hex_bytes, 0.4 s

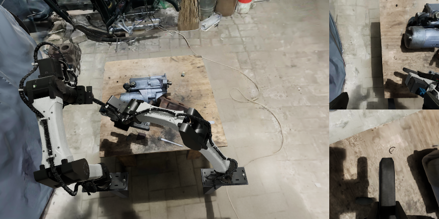R -227 824 426, -39 88 28, 30 -17 94, 19. L -354 624 432, -3 88 48, 100 1 6, 94. Camera 931, -2 86 51, 100 2 0

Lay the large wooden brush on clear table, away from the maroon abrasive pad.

8067FF7FB8038087F6DB5800800800800800800000
